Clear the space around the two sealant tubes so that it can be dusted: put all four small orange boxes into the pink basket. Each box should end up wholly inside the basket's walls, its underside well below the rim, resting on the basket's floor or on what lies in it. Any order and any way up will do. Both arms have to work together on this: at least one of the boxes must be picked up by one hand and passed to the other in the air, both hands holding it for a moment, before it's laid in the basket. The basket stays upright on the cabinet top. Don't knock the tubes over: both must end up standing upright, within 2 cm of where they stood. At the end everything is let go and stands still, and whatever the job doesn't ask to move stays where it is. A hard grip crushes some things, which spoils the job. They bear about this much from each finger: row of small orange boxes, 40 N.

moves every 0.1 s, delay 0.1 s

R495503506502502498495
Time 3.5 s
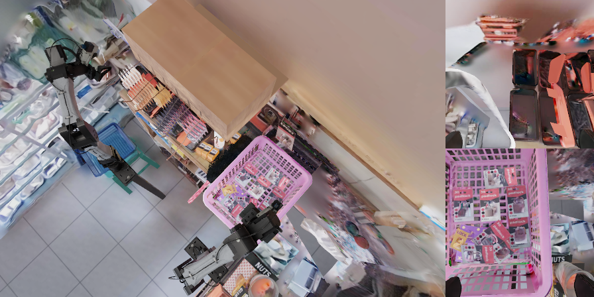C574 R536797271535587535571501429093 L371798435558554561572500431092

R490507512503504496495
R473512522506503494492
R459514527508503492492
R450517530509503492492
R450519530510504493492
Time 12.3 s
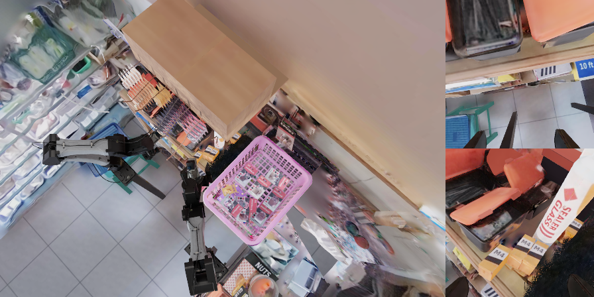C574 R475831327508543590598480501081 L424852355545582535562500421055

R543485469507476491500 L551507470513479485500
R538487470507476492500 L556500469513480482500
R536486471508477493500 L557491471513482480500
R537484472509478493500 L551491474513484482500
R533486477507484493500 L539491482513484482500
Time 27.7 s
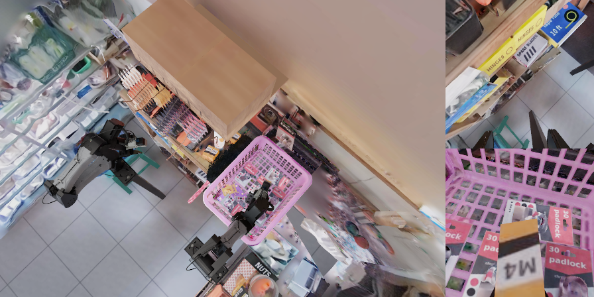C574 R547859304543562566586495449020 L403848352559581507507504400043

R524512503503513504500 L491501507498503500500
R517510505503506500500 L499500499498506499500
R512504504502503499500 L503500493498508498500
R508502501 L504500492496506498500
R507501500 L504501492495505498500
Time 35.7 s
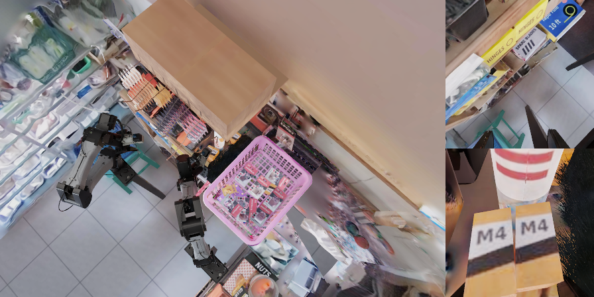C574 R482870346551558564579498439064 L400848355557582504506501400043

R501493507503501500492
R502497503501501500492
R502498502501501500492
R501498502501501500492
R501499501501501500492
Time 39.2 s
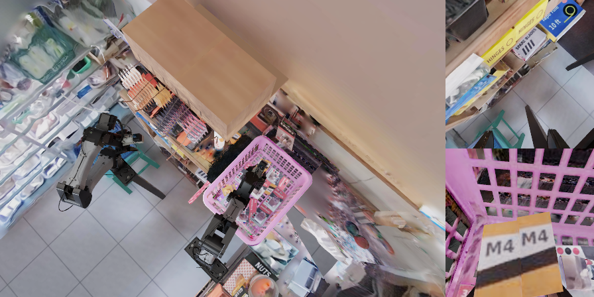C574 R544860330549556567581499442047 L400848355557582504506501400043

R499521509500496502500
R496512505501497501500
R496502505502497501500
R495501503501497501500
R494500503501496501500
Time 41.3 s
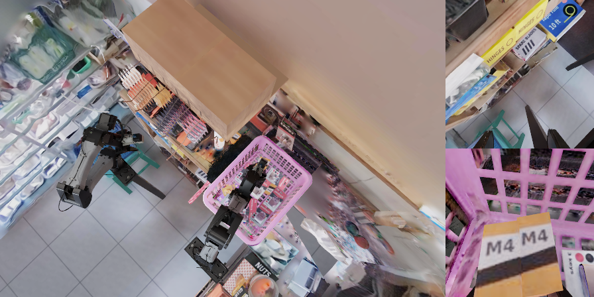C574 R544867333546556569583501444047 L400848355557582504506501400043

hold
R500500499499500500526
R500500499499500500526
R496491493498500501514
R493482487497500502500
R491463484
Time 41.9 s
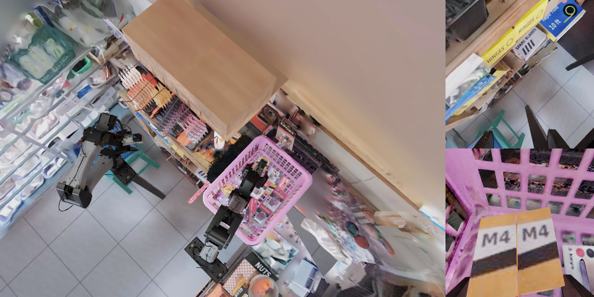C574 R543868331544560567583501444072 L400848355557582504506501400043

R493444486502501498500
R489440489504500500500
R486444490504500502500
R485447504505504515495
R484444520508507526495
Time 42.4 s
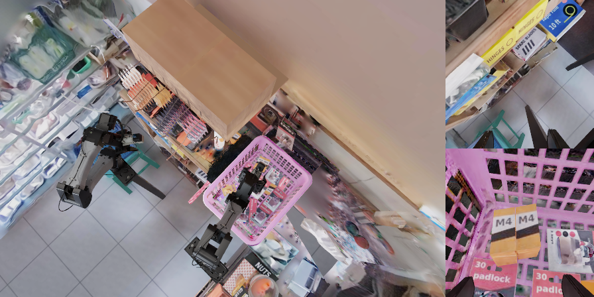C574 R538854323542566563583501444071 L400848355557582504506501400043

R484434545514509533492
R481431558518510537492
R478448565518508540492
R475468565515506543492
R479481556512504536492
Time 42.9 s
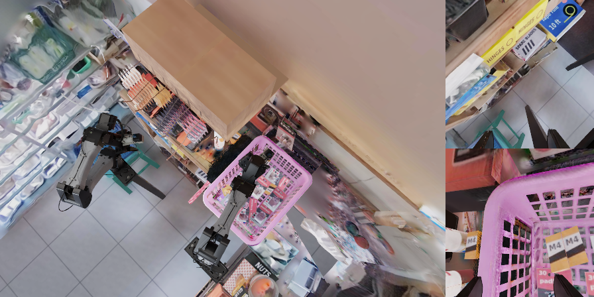C574 R534833339521571567568539438057 L400848355557582504506501400043

R484483548510503527492
R488484530507502517492
R491487517505501510492
R493491509503500506494
R494492507502499504500
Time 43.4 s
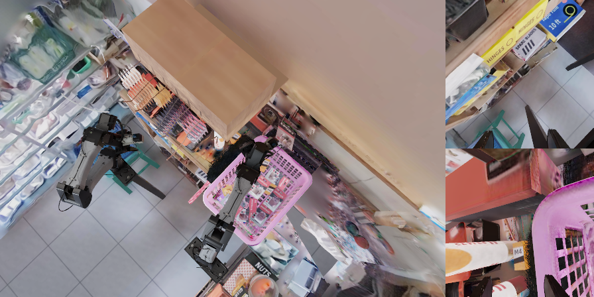C574 R531830352506568573552560440042 L400848355557582504506501400043

R495492507502499503500
R496492507
R496495505
R497498503
R498500501
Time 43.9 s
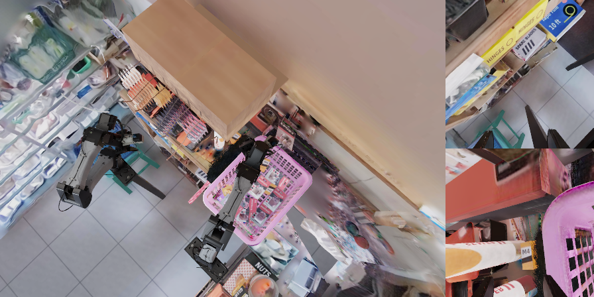C574 R530828353504567574551563441041 L400848355557582504506501400043

R500500501
hold
hold
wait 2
R494503507499499503500
R488505514499499507500
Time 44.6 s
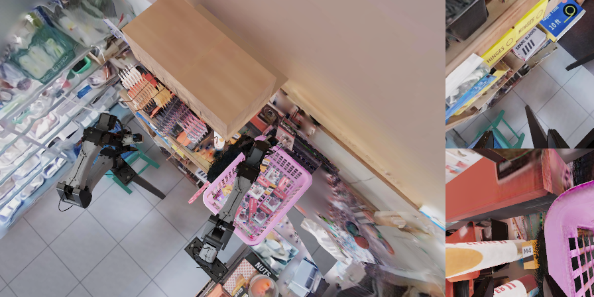C574 R529828354503567574551563441041 L400848355557582504506501400043

R486511523498499508500
R487516527497500507500
R491522526494501503500
R494526522492501499500
R499527518490503493500
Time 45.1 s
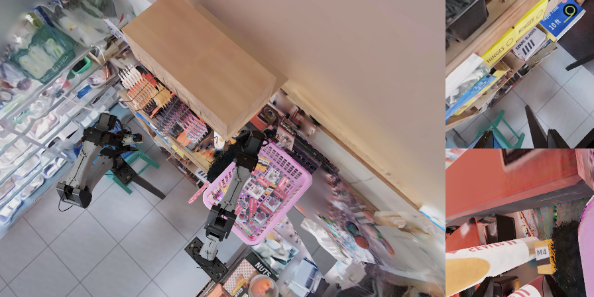C574 R524834364495571571547564439041 L400848355557582504506501400043

R504526515489505487500
R507524512489506484500
R508523510489506481500
R509521508491506481500
R510519508493505481500
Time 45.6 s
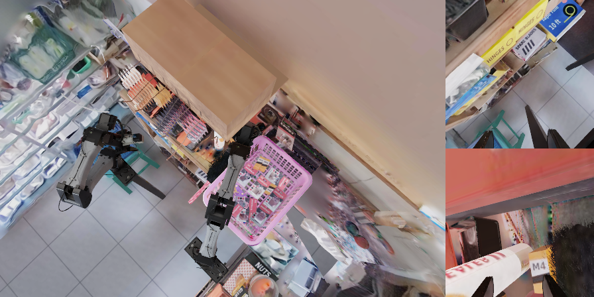C574 R520845371505580560552549430041 L400848355557582504506501400043

R507519505494504485500
R504518503494502487500
R505512501496502491500
R506505501498501493500
R509500500499501494500
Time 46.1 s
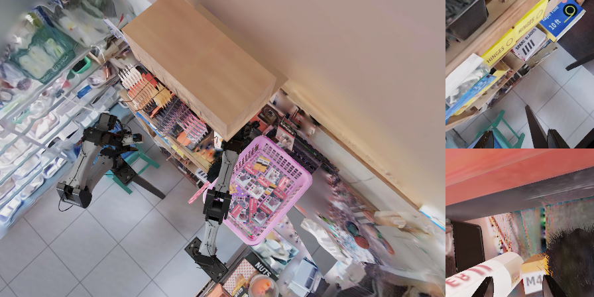C574 R518852373516583554556537426041 L400848355557582504506501400043

R509499500500501495500
R508500499499501495500
R507501499499501496500
R506501499499501497500
R505501499
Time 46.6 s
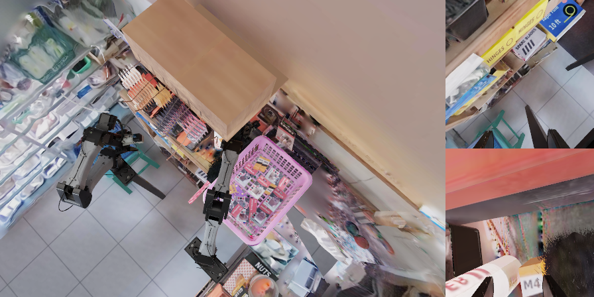C574 R520852373519583553556535425041 L400848355557582504506501400043

R503501500
hold
hold
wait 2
R503505501501502499500
R504510502501504497500
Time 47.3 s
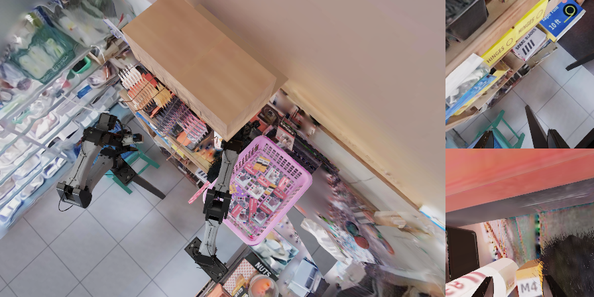C574 R521852373520582553557534425041 L400848355557582504506501400043

R503518500500504497500
R499528495497503498500
R495534492495502499500
R492535492495501500500
R490532493496500501500
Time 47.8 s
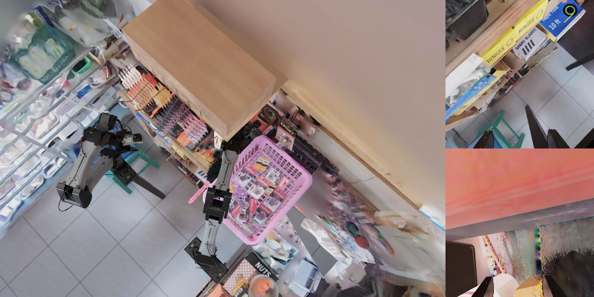C574 R523855375526579556557534425041 L400848355557582504506501400043

R490529492496500502500
R491528492496500502500
R491527493496501502500
R491527493496501502500
R490528493496500503500
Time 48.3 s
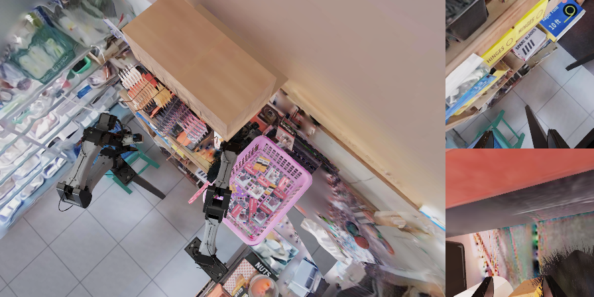C574 R522861375526579555557533425041 L400848355557582504506501400043

R489524492496500503500
R489521491496500503500
R490517492496500503495
R491515492497500503495
R492514493497500503492
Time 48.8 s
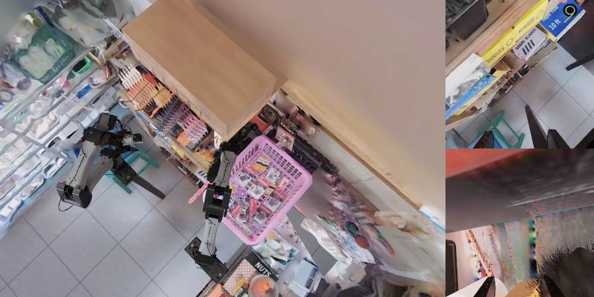C574 R521864375526580554557533425037 L400848355557582504506500400043

R492514492497500503492
R492513493497500503492
R492513493497500503492
R492512493497500503492
R493511493497500502492
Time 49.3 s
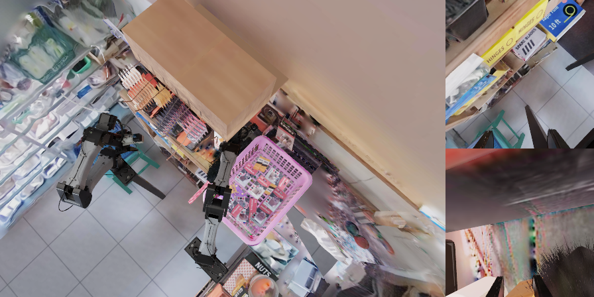C574 R521864375526580555557533425024 L400848355557582504506500400043

R493511493496500502492
R494511493496499502495
R494510494496499502495
R494510494497499502506
R495509495497499501500
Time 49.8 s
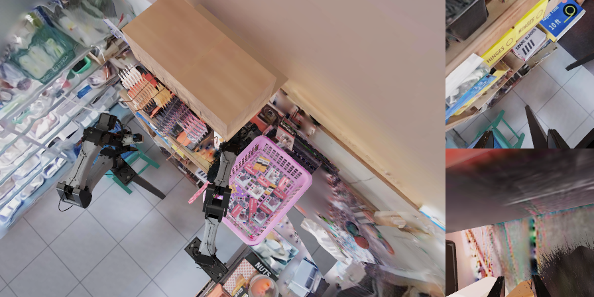C574 R521864375526579555556534424023 L400848355557582504506500400043

R495510495497499501500
R495509495497499501500
R495509495497499501500
R495509495496499501500
R495510495496499502500
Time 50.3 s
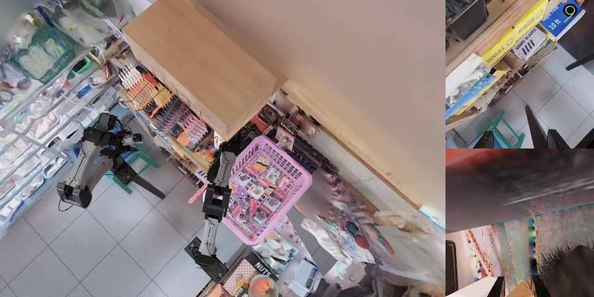C574 R521864375527579555556534424023 L400848355557582504506500400043

R495509495497499502500
R495509495497499502500
R495509495497499502500
R496505496497499501514
R497501497497499501511
R496498498498499501505
R502487506503500499500
R502486506504500499500
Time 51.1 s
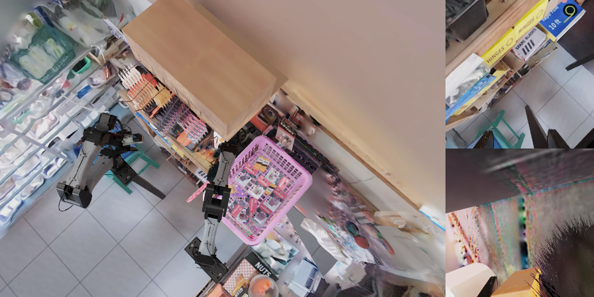C574 R518868371524584549556530423034 L400848355557582504506500400043

R502487506504500499500
R502488507504500499500
R503487509505500499500
R504487510506500498500
R504488510506500498500
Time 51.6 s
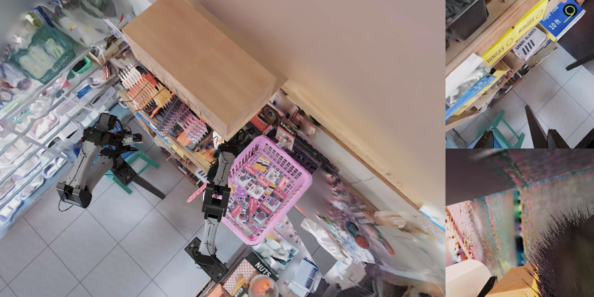C574 R518870370523585548555529422034 L400848355557582504506500400043

R504487510505500498500
R505485510505500498500
R505484510505500498500
R505484510505500498500
R505484510505500498500
R505485510505500498500
R505485510505500498500
R504485509505500498500
R504486508504500499500
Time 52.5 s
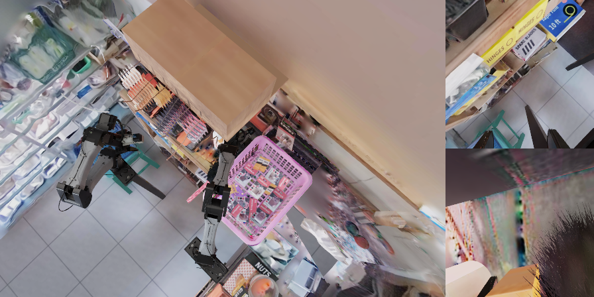C574 R517870371523584549556530422034 L400848355557582504506500400043

R504489506503500499500
R503491504
R502496500
R502497500
R502497500
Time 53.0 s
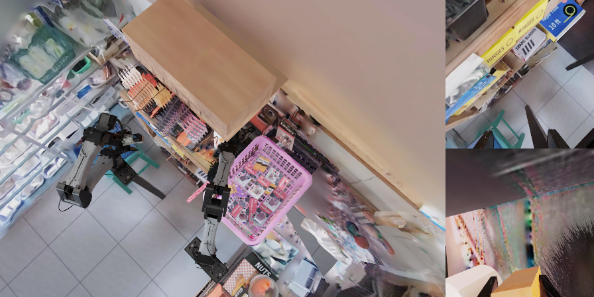C574 R518868373524582552556532423034 L400848355557582504506500400043

R502497500
R502497500
R501498500
R501498500
R500498500
R500498500
R500498500
R500498500
R500498500
hold
R500498500
hold
R500498500500500500495
R500498500500500500495
R500498500500500500492
R500498500500500500492
R500499500500500500492
R500500499500500500492
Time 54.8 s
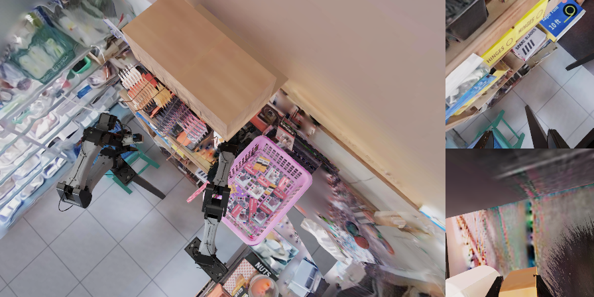C574 R518868373524582552556532424024 L400848355557582504506500400043

R500500499500500500492
R499500499500500500492
R499501499500500500492
R500501499500500500495
R500501499500500500506
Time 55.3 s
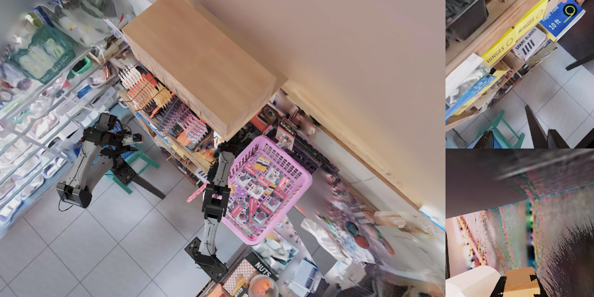C574 R518867373524582552556532424020 L400848355557582504506500400043

hold
hold
hold
hold
R500501498
hold
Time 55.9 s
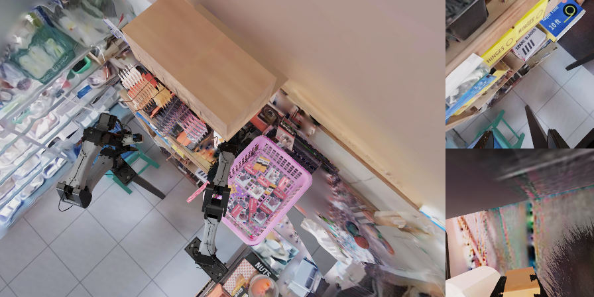C574 R518867373524582552556532424020 L400848355557582504506500400043

hold
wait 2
R501497499499499501500
R502494499498499501500
R502489500
R505484504
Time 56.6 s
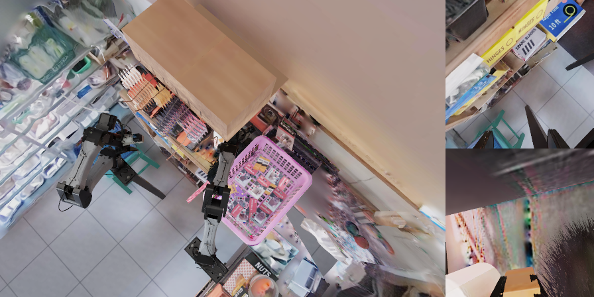C574 R518867372524583550556530423020 L400848355557582504506500400043

R505480507
R505476509503499500500
R505476508502498501500
R505475507502498502500
R506471508503497503500
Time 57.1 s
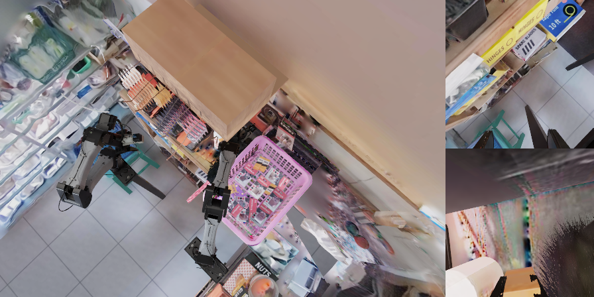C574 R518863371522585548557529423020 L400848355557582504506500400043

R505472506503497504500
R505470506504496505500
R504468506505496505500
R505463506508495506500
R505458507511494507500
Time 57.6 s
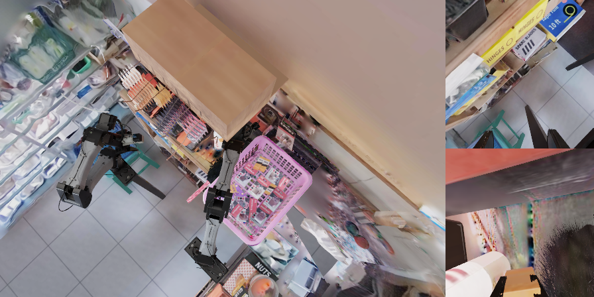C574 R520856371515586549558532425020 L400848355557582504506500400043

R505453502514493509500
R505449497516492511500
R504450488518492512500
R502457479516491514500
R503464467511492512500
